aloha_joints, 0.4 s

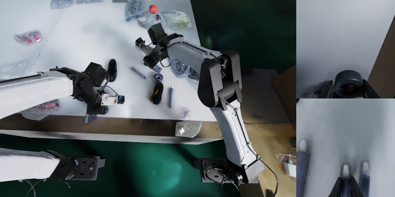R joints 29 148 127 -39 -13 -21, 522 16 18, 32 43 -84, 80 -60 0, 17. L joints -21 94 52 -47 0 63, 247 217 19, 2 0 -100, -99 -11 -2, 47. Camera 51 -3 554, 42 1 -91, 1 -100 -1
[-0.362, 1.635, 0.909, -0.829, -0.003, 1.094, 0.49, 0.498, 2.581, 2.215, -0.679, -0.219, -0.373, 0.18]

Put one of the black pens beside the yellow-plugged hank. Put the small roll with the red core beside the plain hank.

[-0.362, 1.635, 0.909, -0.829, -0.003, 1.094, 0.39, 0.498, 2.581, 2.215, -0.679, -0.217, -0.372, 0.11]
